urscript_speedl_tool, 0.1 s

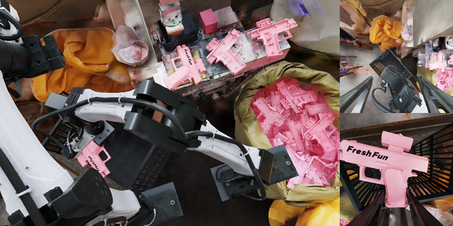R -313 744 184, -18 98 -11, -77 -7 64, 47. L -329 423 265, -14 88 45, 95 0 30, 92. Camera 694, -11 94 32, 99 12 0

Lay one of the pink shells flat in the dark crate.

speedl(in_tool([-0.001, -0.006, 0.006, -0.02, 0.02, -0.03]), a=5) # right
rq_move(164) # right
speedl(in_tool([0.000, 0.000, 0.000, 0.00, 0.00, 0.00]), a=5) # left
rq_move(0) # left
